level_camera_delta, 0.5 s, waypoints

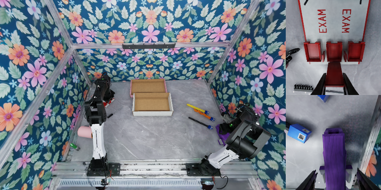R 556 851 323, -1 100 0, 100 1 5, 69. L -294 857 603, -8 99 9, 61 -2 79, 27. Camera 910, -1 79 61, 100 2 0

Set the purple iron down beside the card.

R500539500500500500501 L531459487497500501473
